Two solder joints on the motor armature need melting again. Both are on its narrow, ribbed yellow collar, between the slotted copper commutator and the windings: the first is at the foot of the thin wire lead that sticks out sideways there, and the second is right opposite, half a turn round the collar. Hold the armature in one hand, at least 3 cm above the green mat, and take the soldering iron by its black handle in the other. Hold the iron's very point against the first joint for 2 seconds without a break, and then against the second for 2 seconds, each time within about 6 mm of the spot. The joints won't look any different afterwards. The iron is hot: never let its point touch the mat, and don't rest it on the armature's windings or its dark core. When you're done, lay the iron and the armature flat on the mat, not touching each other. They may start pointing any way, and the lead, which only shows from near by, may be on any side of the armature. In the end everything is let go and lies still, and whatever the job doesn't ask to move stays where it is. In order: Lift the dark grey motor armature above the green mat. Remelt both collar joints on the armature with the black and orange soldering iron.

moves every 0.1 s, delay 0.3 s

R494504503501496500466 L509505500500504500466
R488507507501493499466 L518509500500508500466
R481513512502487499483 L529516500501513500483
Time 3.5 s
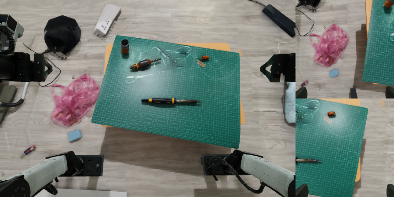C570 R593603312499587550600501501094 L419603311503589545600499495094

R474513517505483498500 L537515499503517500500
R475511518506483499500 L535510499505517500500
R472508519508482499500 L536508501506518499500
R471506520509481500500 L538510502506519499500
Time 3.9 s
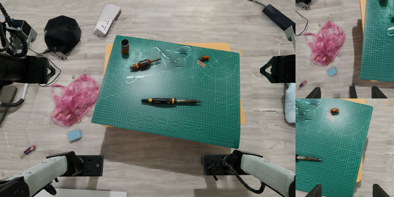C570 R588609314494588547599500512061 L427611310509591540599498483061

R471506519508481500500 L538511502506519498500
R470507520508480500500 L540511502506520497500
R469508522508480500500 L540510502506521497500
R470511521507481501500 L539509502506520497500
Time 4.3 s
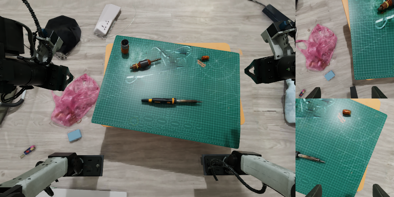C570 R580614318488587548596498528061 L438617310515591538594498466061

R469513522506480501500 L541510501506521497500
R468514522506479501500 L542511501506521496500
R468513521506480501500 L541510501505520496500
R468513521506480501500 L542511502505520496500
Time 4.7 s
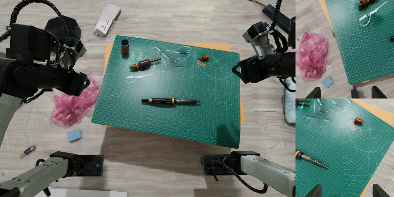C570 R572618323480585548589496545061 L449623310523591535586498449061

R467513521506479501500 L543513503504521496500
R468512520506480501500 L541516502503520496500
R467514520506479501500 L542519502502521496500
R466515519506479501500 L544519502502522496500
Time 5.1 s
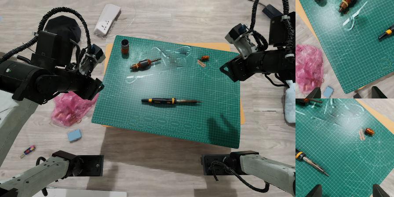C570 R564623327472584546580494560061 L461628309530589533575499434061

R468514518505480501500 L543516502502521496500
R466515518505479502500 L544518501502522496500
R466514518505478502500 L544518500502522496500
R467512517506479502500 L542518499502521496500
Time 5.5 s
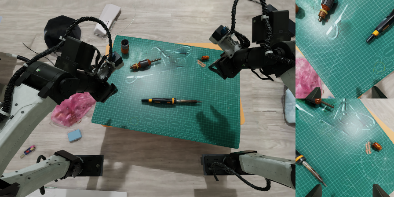C570 R556629332466584542568491573061 L472634310536589527561498421061

R466511518506479502500 L543518499501522496500
R464509519507478502500 L544519499501522496500
R465506519507479503500 L543517499501521496500
R464504521508479503500 L545515499502522496500
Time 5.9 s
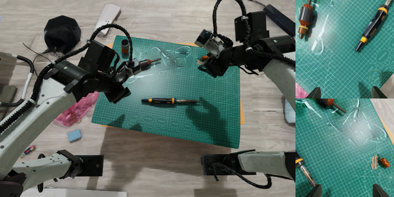C570 R549635335460584537555490583061 L482640310541589521548499412061

R464501522508478503500 L547512500503523495500
R465501521508479503500 L546508502503522494500
R464503521507479503500 L547507502503522493500
R463506519507478503500 L548508502503523493500
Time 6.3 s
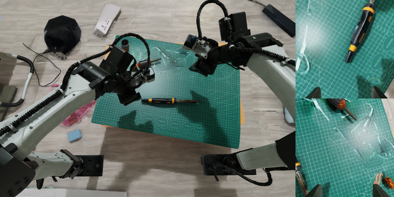C570 R541642339455584530539488591061 L492649309542590511530497405061

R465505518506479504500 L546508501502522493500
R462508518506477503500 L542507499501520494500
R459510519506475503500 L536505498501518494500
R466506514505479503500 L528500498501514495500
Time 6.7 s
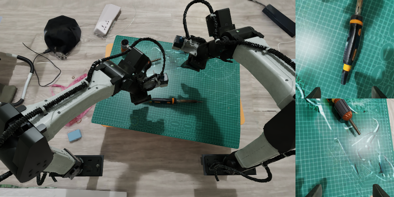C570 R533646345451583524522485596061 L504655310545589503512498401061

R465510510503478503500 L520497497501510495500
R467511508502478502500 L513495497500507495500
R469509507501480502500 L511495497500506495500
R472513501499481501500 L510495498499505496500
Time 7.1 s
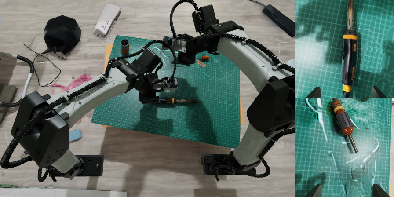C570 R523651353446582519501478597061 L511658310546589499500499400061

R476513497497483501500 L510495498499505496500
R477511497497484501500 L509495497499504496500
R479511496496486501500 L509496497499504496500
R482510493496487501500 L509496497498504496500
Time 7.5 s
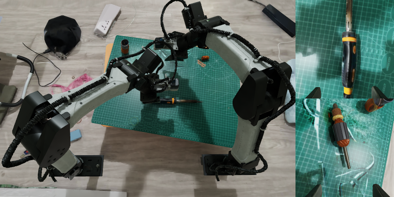C570 R516654357444582515487474596061 L511658310546589499499499400061

R487507490495490502500 L509496497498504496500
R489506489494492502500 L508496497498504497500
R489506490494492502500 L508496497499504497500
R487506492495492502500 L508496497499504497500
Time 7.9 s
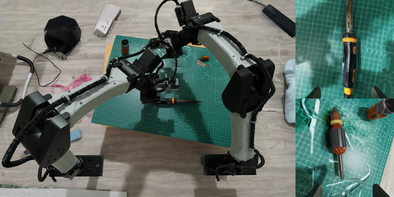C570 R512657360444582511477472593061 L511658310547588499499499400061

R486508492495492501500 L508497497499504497500
R486510490494492501500 L508497497499504497500
R488508489494493501500 L508497497499504497500
R492507488494494502500 L508497497499504497500
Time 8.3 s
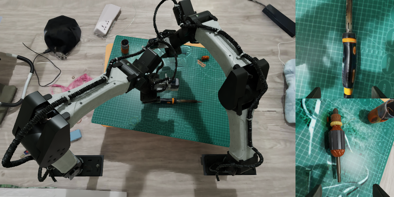C570 R511657361443582509473471592061 L511658310547588499499500400061

R494505487494496502500 L508497497498504497500
R494504488494496502500 L508497497499503497500
R494504488494497502500 L506497497499502498500
R494504488494497502500 L504498497
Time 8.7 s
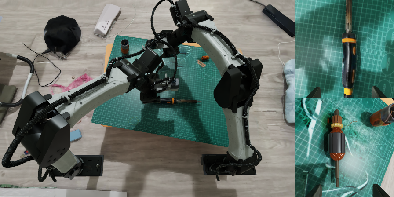C570 R509658361444582507470471591061 L512657310548588498497499400061

R494504489494497502500 L503498498
R494504489494497502500 L503498498
R494504489494497502500 L503498498
R494504489494497502500 L503498498
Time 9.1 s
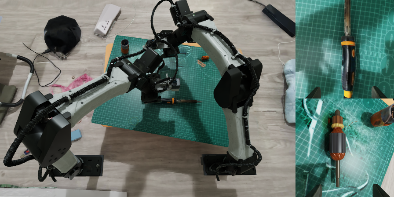C570 R509658361444582507470472591061 L512657310548588498497499400061

R494503489494497502500 L503498498
R495503490495497502500 L503498498
R495503491496498502500 L503498499
R495503492496498502500 L502499499
R495503492496498501500
R495503492496498501500
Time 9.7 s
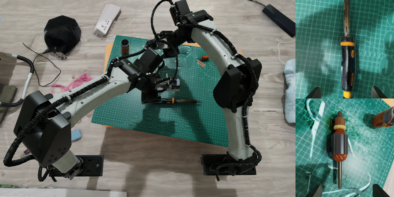C570 R509658360443582505469473591061 L513657309549587497496499400061

R495503493496498501500
R496503493496498501500
R496503493497498501500
R496504493496498501500
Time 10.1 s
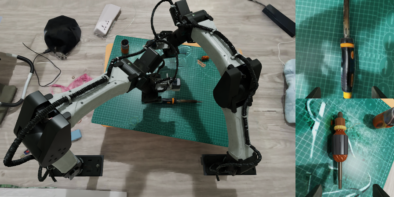C570 R509658360443582505469473591061 L513657309549587497496499400061

R496504493496498501500
R496504493496498501500
R496503493496498501500
R496503493497498502500
R496503493497499501500
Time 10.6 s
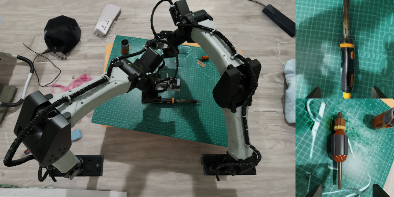C570 R509658360443582505469473591061 L513657309549587497496499400061

R497503493497499501500
R498503493497499501500
R498503494497499501500
R498503494497499501500
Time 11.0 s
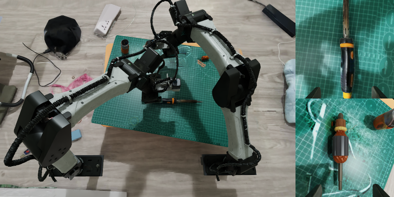C570 R508659359443582503468474591061 L514658309549587497495499400061

R492512493 L504510500
R486522493 L508521499
R479534491497500501500 L513533498
R475539493 L513539497
R478534498 L509536497
R481529503 L508531500499497500500
R486525506500503501500 L507524502500496500500
R489524506500503501500 L506522502500496500500
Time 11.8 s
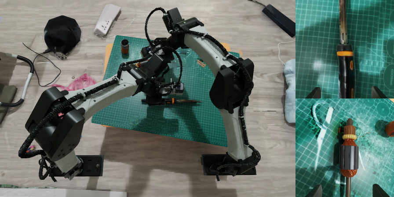C570 R502668355443582499465477591061 L518667308549587495492498400061

R490523504499503500500 L504520500500496501500
R492517503 L500517500499496502500
R492513503 L498516500499496502500
R493511504 L498515500499495502500
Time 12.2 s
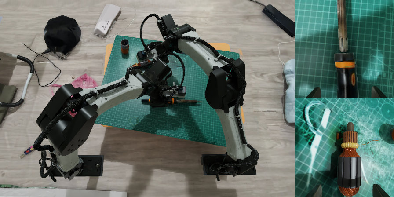C570 R499673356442582500466476591061 L522672309551586495492499400061

R493512505 L499516500499496502500
R493513505 L499517499499496502500
R492513505 L498518500499496503500
R493510506502503500500 L497515500499496503500
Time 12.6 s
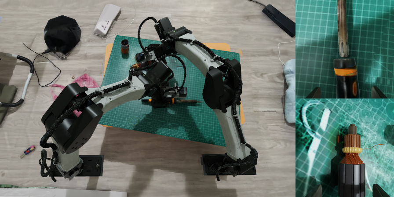C570 R497676356442582499466477591061 L524674309551586495492499400061

R494506506502503500500 L496512500500496503500
R496504506502503500500 L495508501500496502500
R498504506 L495507502500496502500
R499504505 L494507502500496503500
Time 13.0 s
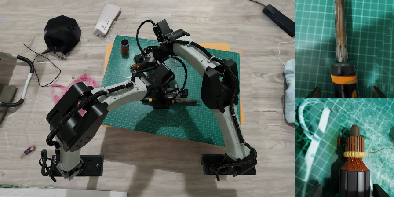C570 R495678355442582499466477591061 L525677308551586495492499400061

R498504505 L493507501500496503500
R499504505 L493507501500496503500
R499504505 L493507501500495503500
R499504505 L493507501500495503500
R499504505 L493508501500496503500
R498504505 L493508501500496503500
R499504505 L493507501500496503500
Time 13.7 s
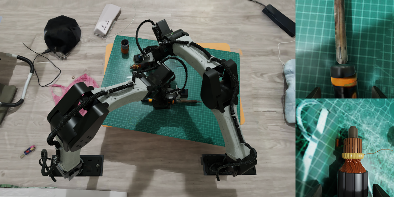C570 R495678356442582500467477591061 L525677308551586495492499400061

R499504504 L493508501500496503500
R499504503 L493507501500496503500
R499505503 L493508501500496503500
R499505503 L493508501500496503500
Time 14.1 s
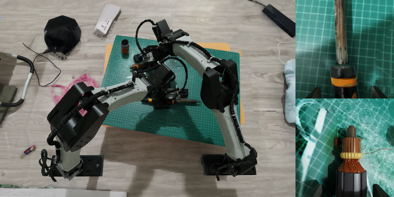C570 R495678356442582501467476591061 L525677308551586495492499400061

R499505502 L493508501500496503500
R499504502 L493508501500496503500
R499504502 L493508501500496503500
R499504502 L493507501500496503500
R499505502 L494506501500497503500
R499505502 L496503502
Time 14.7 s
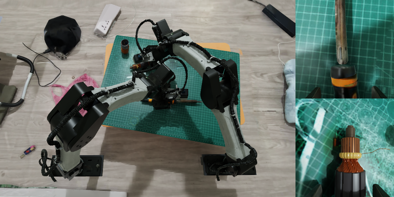C570 R495678356442582501467476591061 L525677308551586495493499400061

R499505502 L497502501
R499505502 L498501501
R499504502 L498501501
R499505502 L498501501
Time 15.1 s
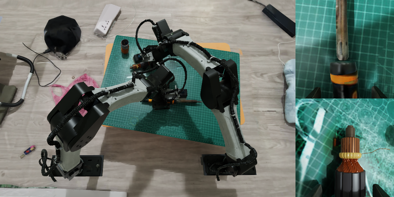C570 R495678356442582501467476591061 L524678308550587496495498400061

R499505502 L498501501
R499505502 L498501501
R499505502 L498501501
R499505502 L498501500
R499504502
R499503501
hold
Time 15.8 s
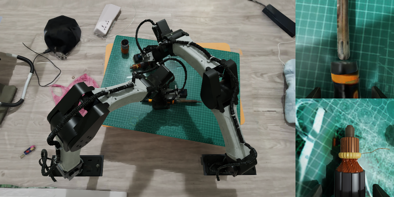C570 R495678357442582501468476592061 L524678308549587497495499400061

hold
hold
R500499500500500500460 L499501500500500500460
R500499500500500500460 L499500500500500500460
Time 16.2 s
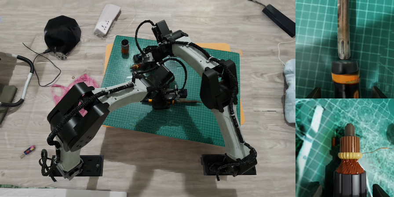C570 R495679357443582501468476592061 L524678308549587497495499400061

R500500500500499500460 L500500500500500500460
R501500497499499500464 L500499500500500500476
R501500497499499500464 L500499500500500500477
R501500497499499500464 L500499500500500500477
